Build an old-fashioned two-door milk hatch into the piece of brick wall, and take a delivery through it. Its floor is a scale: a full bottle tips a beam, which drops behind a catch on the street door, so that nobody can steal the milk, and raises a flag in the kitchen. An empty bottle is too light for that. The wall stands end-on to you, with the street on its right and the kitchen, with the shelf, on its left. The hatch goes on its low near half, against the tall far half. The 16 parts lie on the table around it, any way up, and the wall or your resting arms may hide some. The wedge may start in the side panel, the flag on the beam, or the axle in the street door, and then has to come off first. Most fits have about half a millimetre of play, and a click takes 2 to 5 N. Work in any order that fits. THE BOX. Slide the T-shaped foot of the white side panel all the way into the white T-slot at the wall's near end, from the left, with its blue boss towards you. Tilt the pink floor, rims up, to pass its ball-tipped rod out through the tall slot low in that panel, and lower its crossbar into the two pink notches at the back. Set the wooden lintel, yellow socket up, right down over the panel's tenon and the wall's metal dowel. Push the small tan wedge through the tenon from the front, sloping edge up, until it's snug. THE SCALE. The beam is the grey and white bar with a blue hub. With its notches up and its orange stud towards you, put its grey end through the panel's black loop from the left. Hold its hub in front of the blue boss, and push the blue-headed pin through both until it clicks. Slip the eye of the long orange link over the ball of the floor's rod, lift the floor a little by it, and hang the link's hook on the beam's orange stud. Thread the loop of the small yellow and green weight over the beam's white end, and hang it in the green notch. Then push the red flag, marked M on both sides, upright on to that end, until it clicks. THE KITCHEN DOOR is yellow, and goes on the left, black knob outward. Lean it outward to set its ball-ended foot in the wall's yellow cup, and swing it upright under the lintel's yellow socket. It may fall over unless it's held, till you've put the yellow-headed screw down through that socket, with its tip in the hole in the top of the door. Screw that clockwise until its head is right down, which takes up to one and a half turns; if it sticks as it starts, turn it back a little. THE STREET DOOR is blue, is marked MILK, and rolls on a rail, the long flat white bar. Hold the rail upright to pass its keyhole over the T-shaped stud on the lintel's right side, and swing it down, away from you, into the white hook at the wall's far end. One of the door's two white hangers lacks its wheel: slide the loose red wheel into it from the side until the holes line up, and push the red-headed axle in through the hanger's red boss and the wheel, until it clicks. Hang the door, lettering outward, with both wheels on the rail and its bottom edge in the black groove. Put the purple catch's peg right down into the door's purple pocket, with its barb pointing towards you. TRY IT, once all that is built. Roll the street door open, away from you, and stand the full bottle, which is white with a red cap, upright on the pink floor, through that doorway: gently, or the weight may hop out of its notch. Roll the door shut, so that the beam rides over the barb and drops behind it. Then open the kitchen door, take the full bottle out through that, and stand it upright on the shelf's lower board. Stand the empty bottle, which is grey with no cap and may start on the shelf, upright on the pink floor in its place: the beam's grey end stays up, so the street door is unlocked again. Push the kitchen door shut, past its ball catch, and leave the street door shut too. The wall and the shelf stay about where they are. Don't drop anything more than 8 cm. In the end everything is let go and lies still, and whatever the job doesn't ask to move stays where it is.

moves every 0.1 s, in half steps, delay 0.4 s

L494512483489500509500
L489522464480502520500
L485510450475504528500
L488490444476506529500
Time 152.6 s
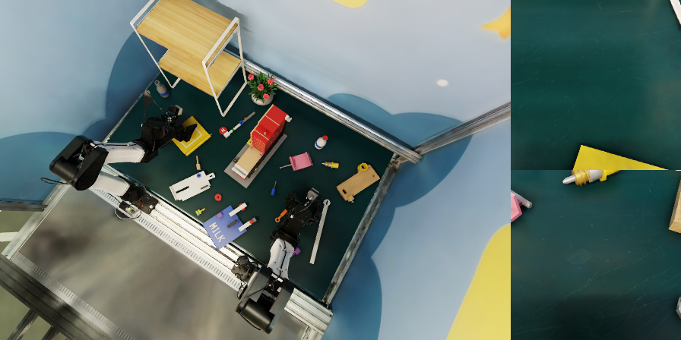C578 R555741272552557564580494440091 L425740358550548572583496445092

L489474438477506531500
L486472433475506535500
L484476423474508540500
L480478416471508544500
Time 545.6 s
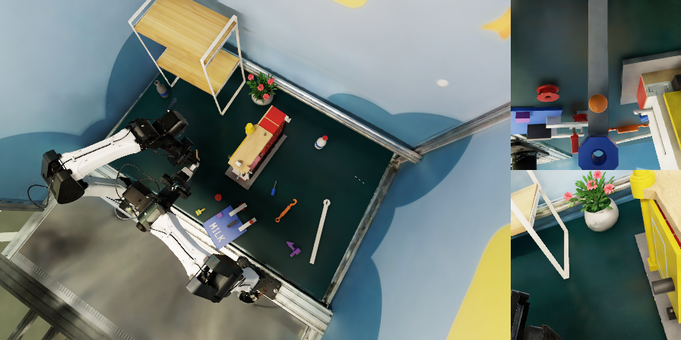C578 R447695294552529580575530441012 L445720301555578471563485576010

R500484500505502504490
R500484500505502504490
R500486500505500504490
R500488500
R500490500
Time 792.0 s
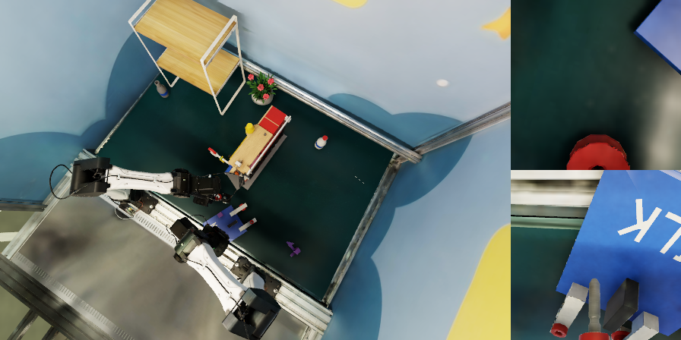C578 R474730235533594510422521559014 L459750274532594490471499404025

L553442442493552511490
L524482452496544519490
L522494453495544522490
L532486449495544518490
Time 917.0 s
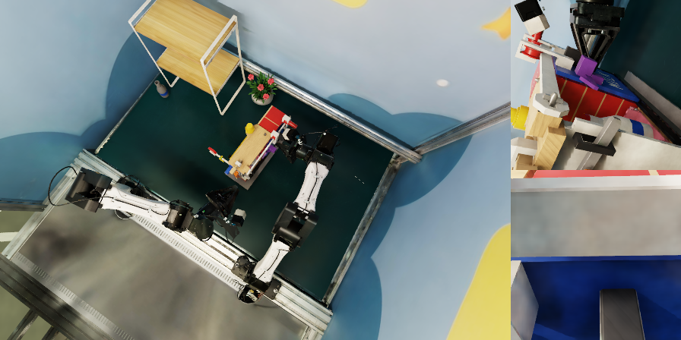C578 R522722325422532554558504582029 L484706277570522568518586453017

R474482467504502495500
R484482479504502495500
R489480483504502495500
R489480483504502495500
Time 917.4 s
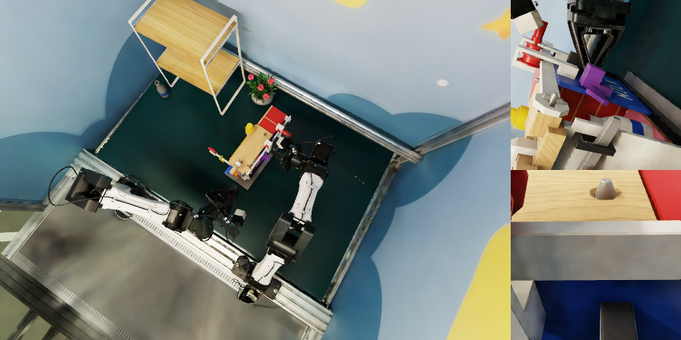C578 R517719318423532555558502581029 L484706277570522568518586453017

R486482478
R484482479
R485482481
R488482481
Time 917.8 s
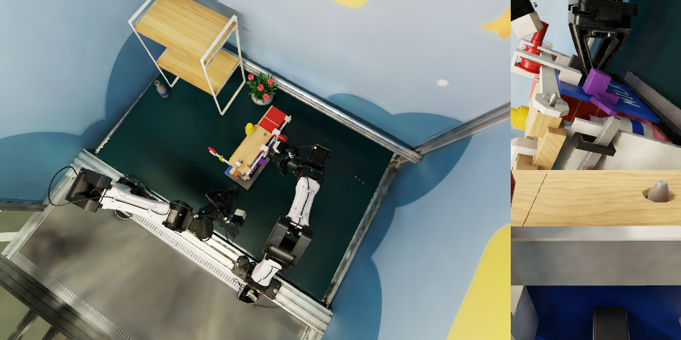C578 R513719314422532554558502582029 L484706277570522568518586453017

R488482481503502498500
R490482485
R494482490
R496482493
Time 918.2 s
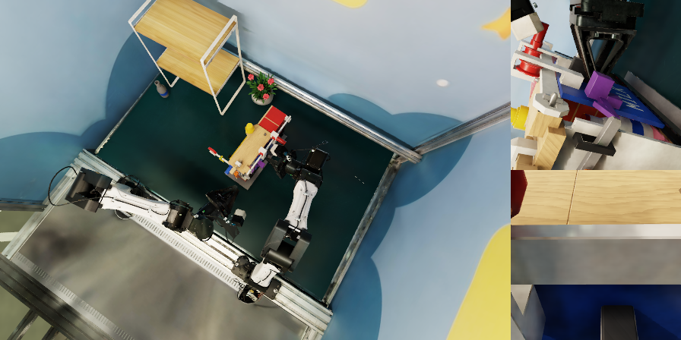C578 R511719311422532554558502582029 L484706277570522568518586453017

R497482495
R496482493
R496482493
R497484495
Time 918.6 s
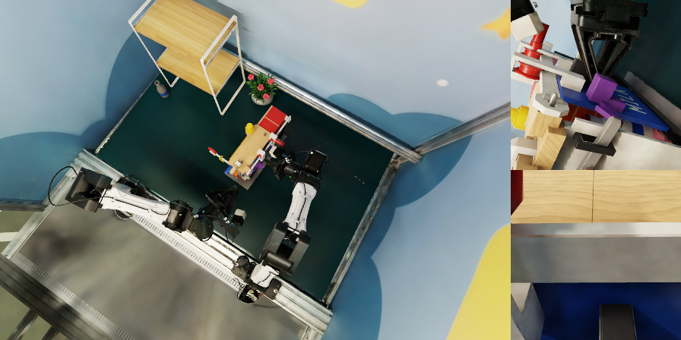C578 R511719310422532554558503582029 L484706277570522568518586453017

R499490498
hold
R500506500
R500506500
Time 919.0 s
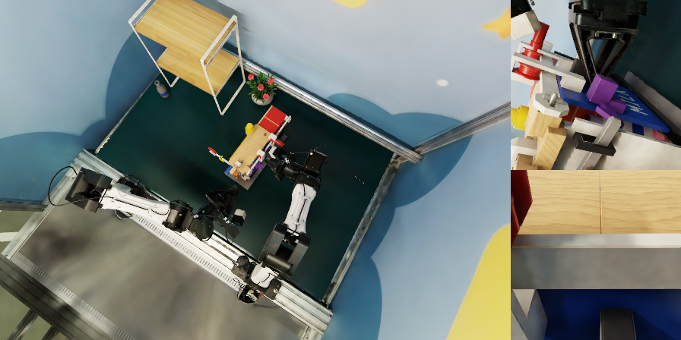C578 R510718309423532554558502581029 L484706277570522568518586453017

hold
hold
hold
R497502495
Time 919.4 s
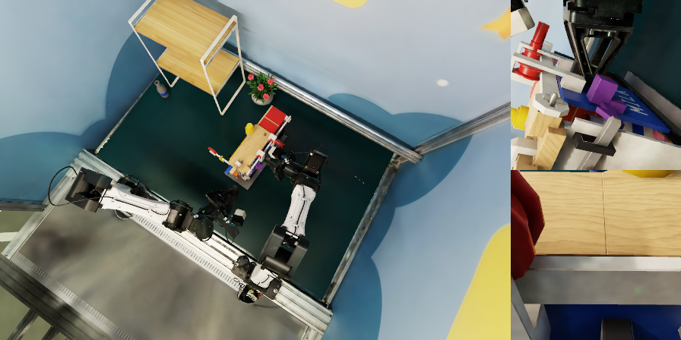C578 R510716309423532555558500581029 L484706277570522568518586453017

R494502490
R490500488
R489494486
R492488491
R492488491
R494490490
